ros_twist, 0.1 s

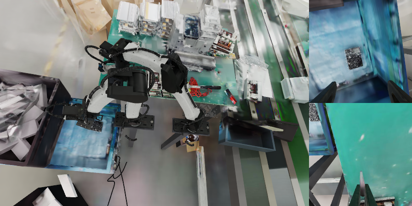R 203 247 67, 0 -1 -100, 100 -6 0, 7. L 7 400 -22, 23 24 -94, 95 -26 16, 79. Camera -263 169 875, 40 -12 -91, 6 -99 16

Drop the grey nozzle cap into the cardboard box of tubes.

right_twist: {linear: {x: 0.010, y: -0.140, z: 0.104}, angular: {x: 0.04, y: -0.01, z: -0.49}}
right_gripper: {position: 0.003}
left_twist: {linear: {x: 0.000, y: 0.000, z: 0.000}, angular: {x: 0.00, y: 0.00, z: 0.00}}
left_gripper: {position: 0.080}
